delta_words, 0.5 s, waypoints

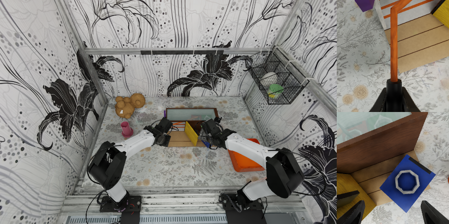R 241 795 475, 9 81 58, 93 14 -33, 82. L -34 813 459, 13 90 41, 94 2 -34, 17. Camera 908, 0 77 64, 100 0 0

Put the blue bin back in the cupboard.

R right 29 down 8 away 20 tipnear 5 cw 24 tipright 2 open 1 L right 0 tipleft 1 close 17
